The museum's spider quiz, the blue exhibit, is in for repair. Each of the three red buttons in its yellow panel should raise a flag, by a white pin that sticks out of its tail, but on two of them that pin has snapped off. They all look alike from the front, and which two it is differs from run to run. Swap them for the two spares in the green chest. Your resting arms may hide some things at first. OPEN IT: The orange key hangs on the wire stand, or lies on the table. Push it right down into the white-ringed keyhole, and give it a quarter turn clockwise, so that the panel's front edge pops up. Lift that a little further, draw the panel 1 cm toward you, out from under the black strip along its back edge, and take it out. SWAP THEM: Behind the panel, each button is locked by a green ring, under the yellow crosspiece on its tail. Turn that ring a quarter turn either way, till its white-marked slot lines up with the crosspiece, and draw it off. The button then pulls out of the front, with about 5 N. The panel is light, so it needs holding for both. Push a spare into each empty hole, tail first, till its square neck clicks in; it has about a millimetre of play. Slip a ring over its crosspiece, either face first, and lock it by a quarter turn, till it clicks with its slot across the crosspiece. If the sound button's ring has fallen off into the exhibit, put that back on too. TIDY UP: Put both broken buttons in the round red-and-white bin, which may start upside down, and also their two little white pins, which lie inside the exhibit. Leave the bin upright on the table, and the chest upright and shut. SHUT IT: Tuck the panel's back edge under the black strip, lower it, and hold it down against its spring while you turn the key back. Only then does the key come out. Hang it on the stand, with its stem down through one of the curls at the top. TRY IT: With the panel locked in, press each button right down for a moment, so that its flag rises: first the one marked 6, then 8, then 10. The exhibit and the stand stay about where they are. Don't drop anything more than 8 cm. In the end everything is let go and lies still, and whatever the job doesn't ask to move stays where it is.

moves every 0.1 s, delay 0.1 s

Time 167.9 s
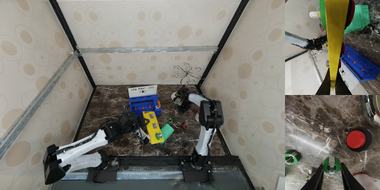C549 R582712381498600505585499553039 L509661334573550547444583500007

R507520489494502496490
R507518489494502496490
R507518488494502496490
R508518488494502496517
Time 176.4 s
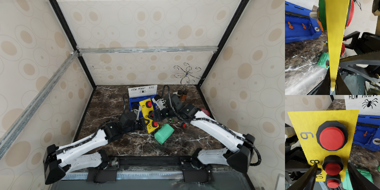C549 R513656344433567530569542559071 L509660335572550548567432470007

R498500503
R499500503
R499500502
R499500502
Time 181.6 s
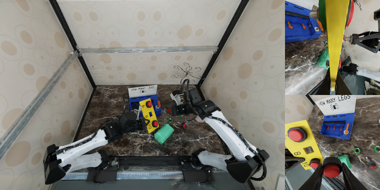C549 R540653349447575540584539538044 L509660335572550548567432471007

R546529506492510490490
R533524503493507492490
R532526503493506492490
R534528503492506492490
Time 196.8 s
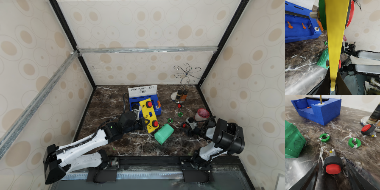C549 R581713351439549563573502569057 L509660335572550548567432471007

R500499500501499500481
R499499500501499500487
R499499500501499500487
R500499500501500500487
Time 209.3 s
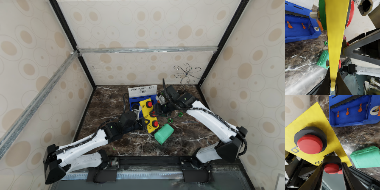C549 R516653343443580515582556514044 L509660335572550548567432470007

hold
hold
hold
R500501500
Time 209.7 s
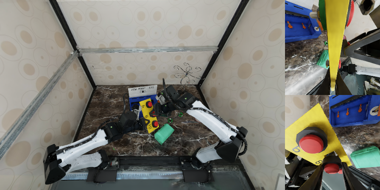C549 R516653343443580515582556514044 L509660335572550547567432471007

R499502501
R499503501
R498504501
R498505502
R498506502
R498506502
R498506502
R498506502
R498506502
R498506502
R499506501
R499504501
R500503501
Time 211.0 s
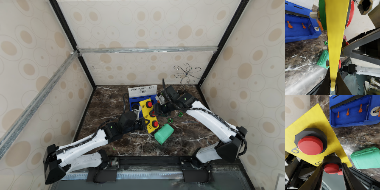C549 R515654344442580516582556514044 L509660334572550547567432471007

R500502500
hold
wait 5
R499500500500501500507
R498499500
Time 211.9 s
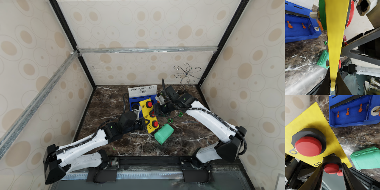C549 R515655344443580515582556514044 L509660334572550547567432471007

R497498500499501500500
R496497501
R496496502
R496495502499500500500 L501498501
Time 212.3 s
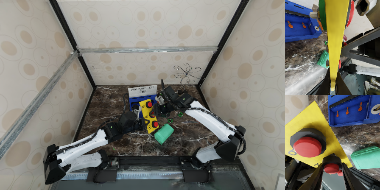C549 R515655343443581515582555513044 L509661334572551547567432471007

R496494502 L501496501
R496495502 L501496501
R498496502501500502500 L501496501
R498498503 L502496501
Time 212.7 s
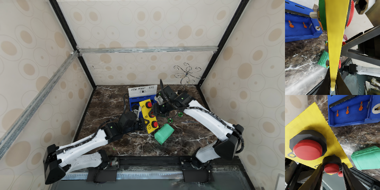C549 R514656344444582514583555512044 L508661334571551547568432471007

R498499504501500504500 L502496501
R498500504502500506500 L501496501
R498501504502499507500 L502496500
R498499503503499508500 L503494500502501498492
R499499503503499509500 L504493501502501497492
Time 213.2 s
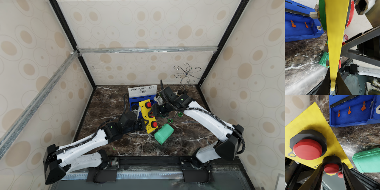C549 R513657344441579514580558513044 L508662335570553548569433472007

R499499503503499509500 L504493501502501497492
R499499503503499508500 L504493501502501497492
R499500503502498507500 L504493501502501497492
R499499502502499505500 L504493501502501497492
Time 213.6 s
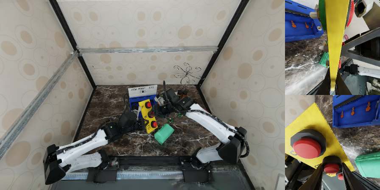C549 R513658345434574515575564514044 L508662335570553548569433472007

R500499502502499503500 L504493500502501497492
L504494500501501498492
R501500502 L503495500
R500501502 L503495499
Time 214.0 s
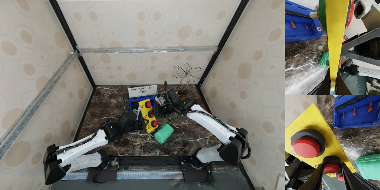C549 R513657345432572516573566515044 L508662335570552549569433472007

L503496499
L503496499
L503495499
L503496499
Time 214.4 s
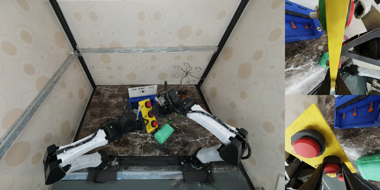C549 R513658345432571516573567515044 L508662335570552549569433472007

L503496499
L503495499
L502495499
L502495499
L502495499
R499500501499500500500 L502496499
R499501501499499500500 L502496499
R498502501498498500500 L502496499
R497502501497498499500 L502496499
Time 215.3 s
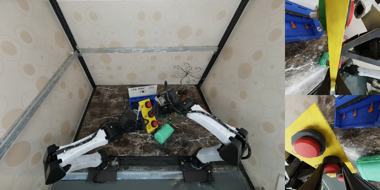C549 R513658345431571516573567516044 L508662335570552549569433472007

R497502501497498499500 L502496499
R498502501 L502496499
R499501501 L502496499
R499501500 L502496499
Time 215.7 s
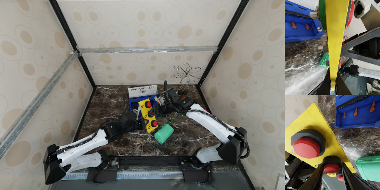C549 R512658346431571514572567517044 L508662336570552549569433473007

L502496499
L502496499
R499502500 L502496499
R499502500 L502496499
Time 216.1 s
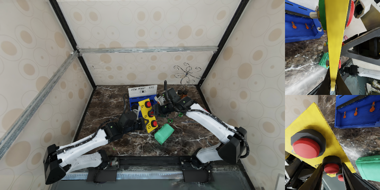C549 R512658346431571514572567517044 L508662336570552549569433473007

R499502500 L502497499
R499502500 L502497499
R499502500 L502497499
R499502500 L502497499
R499503500 L502497499
R498503500 L501498499
R498503500 L501498499
R498503500 L501498498
R498503500 L501498499
R498503500 L501498499
R498503500 L501498499
R498503500 L501498499
R498503500499500499537 L501498499
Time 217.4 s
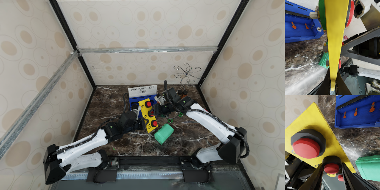C549 R513657346431571514572567517044 L508661336570552549569433473007

R498503500499500499537 L501498499
R500504501499501499521 L498501501
R502506502 L498499503
R502506502 L498499503
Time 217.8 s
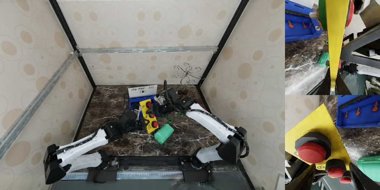C549 R512657345430570512571568518080 L509661335572552547568433471007

R502506502 L498499503
R504504501 L498499503
R506502500500502498500 L498499503
R508499498500502498500 L498499503
R511496497500503497500 L499499503
R514494495501503497500 L499499503
R516491494501503497500 L498499503
R518486492501503498500 L498500503
R519483490501503499500 L497503503
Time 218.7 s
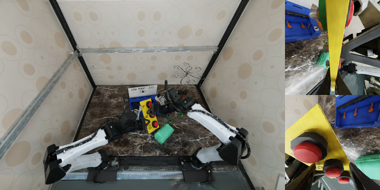C549 R514656345432572515573566517080 L509659334573550547566431469007

R519480488 L496508504499497502493
R520479486 L494512504498497504493
R516483487 L492517504497496506493
R512485488 L490522503496496508493
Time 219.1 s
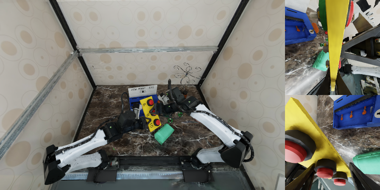C549 R518654345433572517575565515080 L511655335577543548561428466007

R508486489 L490525502496497509493
R507486489 L490525501495497509493
R507486490 L491524500495498509493
R507485490 L491523500496498508493
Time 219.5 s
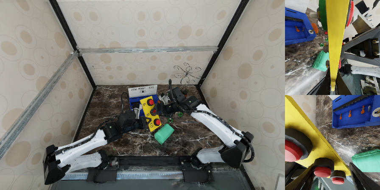C549 R519654344434573517575564514080 L511655334577543548561428466007

R506485492 L493520500496498507493
R503487495 L495517500497499505493
R500493498 L497513500498499504493
R498499500 L498510499498500503493
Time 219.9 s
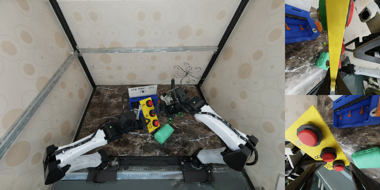C549 R521650342434573518575565515080 L509658335573548548565431469007

R498501500 L499506499
R498501500 L500502499
R498501501
R498501501
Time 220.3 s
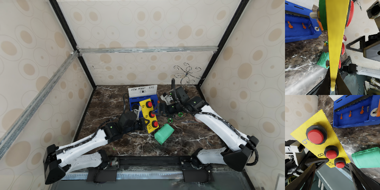C549 R521650342433572518574565516080 L509660334572551548567432471007

R498501501
R498501501
R499501501
hold
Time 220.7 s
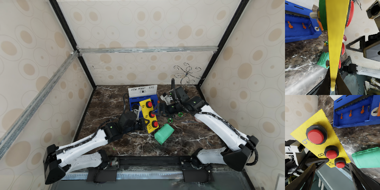C549 R521650342433572517574565515080 L509660334572551548567432471007

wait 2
R501501496505497499500
R503503491509494499500
R509506485515491498500
R514508478519489497500
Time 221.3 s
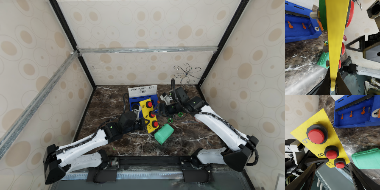C549 R521651341433572517574565520080 L509660334572551548567432470007

R517509476522488496500
R515509479523488496500
R512510487518491496500
R507512492517493496494
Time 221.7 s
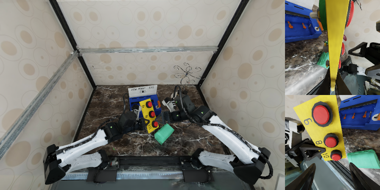C549 R525652333431569521571559538080 L509660334572551548567432470007

R504514495515494496494
R502515494514494496500
R502511497512496497500
R500509501509498498500
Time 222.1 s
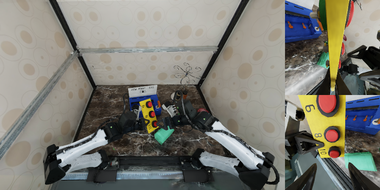C549 R526655329431568525569550553075 L509660334572551548567432470007

R499509503507499499500
R498511503506499499500
R497512502506499499500
R497510501505499499500
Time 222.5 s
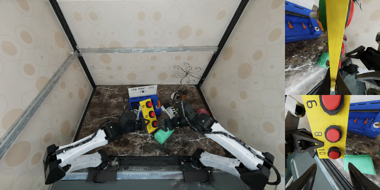C549 R525657329431567526567547557075 L509660334572551548567432470007

R499506502505500499500
R501503502504501499500
R502504502503501499500
R502505501
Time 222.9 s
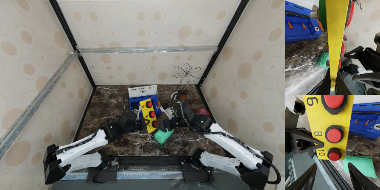C549 R524658329430567527566545559075 L509660334572551548567432470007

R502505501
R502504500
hold
hold
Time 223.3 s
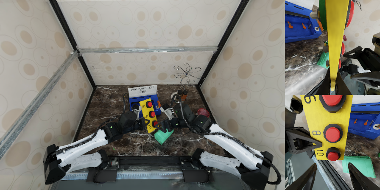C549 R524659329431567528567544560075 L509660335572550548567432470007

hold
hold
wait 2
R496504501
R493508503500501499500
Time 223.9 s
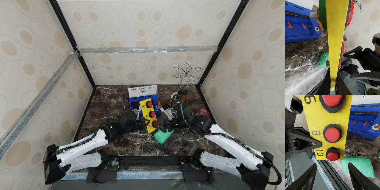C549 R524659330431567529567544560075 L509660335572550548567432470007

R489512505
R489513508500502499500
R490511508
R491508508500503500500
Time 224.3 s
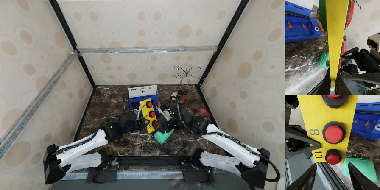C549 R522663330432568529567542561075 L509660335572550548567432470007

R492506507
R492506506
R494506505
R494506505
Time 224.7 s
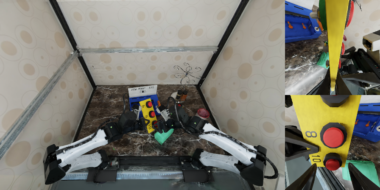C549 R520664331432567530568541562075 L509660335572550548567432470007

R494506505
R495506504
R496504503
R498503502
